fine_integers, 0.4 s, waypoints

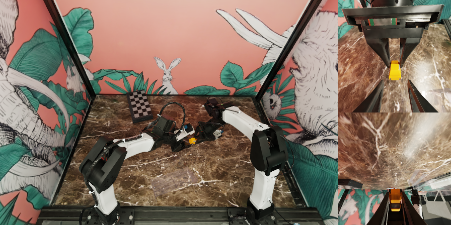R 329 -85 106, -14 52 -84, -97 -25 1, 25. L 315 -35 115, 19 -80 -57, -97 -24 1, 47. Camera -124 67 878, 64 -1 -77, 0 -100 2
32935,-8492,10619,-21571,16786,6351,2546,31483,-3498,11465,18665,-14564,9625,4725

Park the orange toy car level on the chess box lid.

32911,-8518,10632,-21522,16837,6394,2013,31815,-4457,11985,18229,-14480,9721,4789
